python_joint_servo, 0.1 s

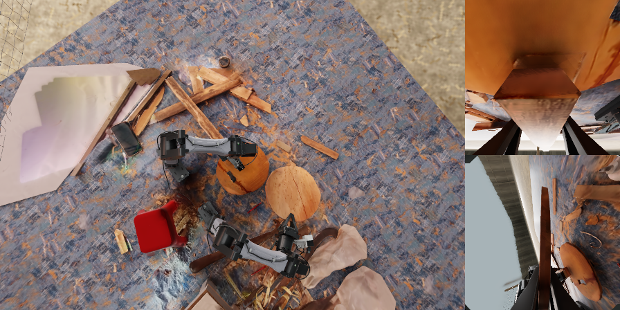R joints -60 100 78 -83 -70 -7, 279 -344 221, 78 54 -32, -35 -4 -94, 12. L joints -34 99 71 -71 -13 54, 244 69 82, -1 29 -96, -100 -2 1, 52. Camera 124 -163 1418, 10 14 -99, 81 -59 0
right.servo_j([-1.053, 1.742, 1.359, -1.453, -1.221, -0.124])
right.gripper.move(0.012)
left.servo_j([-0.585, 1.734, 1.232, -1.236, -0.226, 0.946])
left.gripper.move(0.052)

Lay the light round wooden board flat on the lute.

right.servo_j([-1.053, 1.742, 1.359, -1.453, -1.220, -0.124])
right.gripper.move(0.000)
left.servo_j([-0.586, 1.729, 1.230, -1.284, -0.222, 0.954])
left.gripper.move(0.012)
